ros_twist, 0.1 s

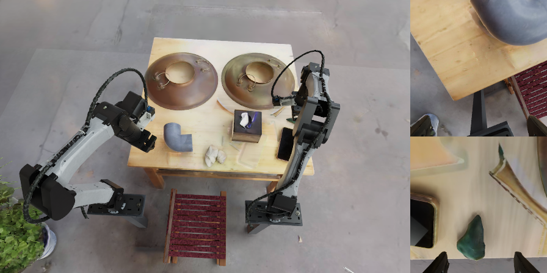R 427 -413 534, -1 -1 -100, 100 -3 -1, 63. L 200 205 635, 18 -9 -98, -43 -90 0, 92. Camera -193 -42 1437, 47 2 -88, 5 -100 1

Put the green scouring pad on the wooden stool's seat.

right_twist: {linear: {x: -0.031, y: -0.087, z: -0.044}, angular: {x: -0.02, y: -0.05, z: -0.10}}
right_gripper: {position: 0.062}
left_twist: {linear: {x: 0.000, y: 0.000, z: 0.000}, angular: {x: 0.00, y: 0.00, z: 0.00}}
left_gripper: {position: 0.093}
